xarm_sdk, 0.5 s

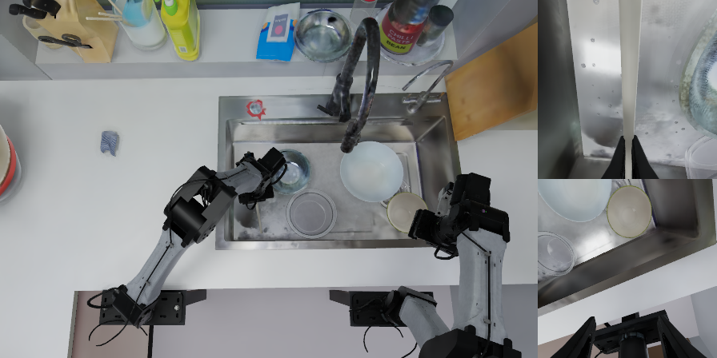R 171 -371 319, -1 0 -100, -40 -92 0, 65. L 318 41 55, -4 2 -100, 17 -99 -3, 8. Camera 72 0 1239, 25 0 -97, 1 -100 0
right.set_servo_cartesian([171.3, -371.1, 319.3, -180.0, 0.4, -23.8])
right.set_gripper_position(582)
left.set_servo_cartesian([318.0, 40.6, 54.9, -178.5, 2.0, 9.8])
left.set_gripper_position(74)

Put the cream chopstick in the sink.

right.set_servo_cartesian([171.2, -371.1, 319.3, -180.0, 0.5, -23.8])
right.set_gripper_position(592)
left.set_servo_cartesian([319.1, 38.8, 13.8, -179.3, 0.6, 10.3])
left.set_gripper_position(0)
